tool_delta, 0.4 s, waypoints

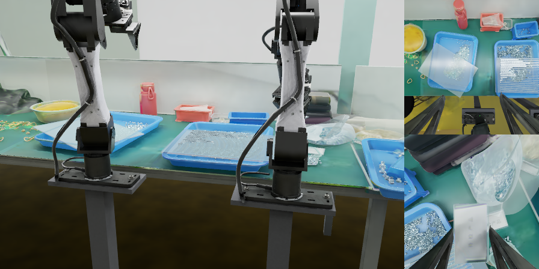R 292 316 1194, 25 92 31, 77 0 -64, 58. L -243 94 1163, 10 88 46, 97 1 -23, 92. Camera 418, 0 30 95, 100 0 0

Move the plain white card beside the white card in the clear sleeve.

R479532497475500555493 L500500500500500500500
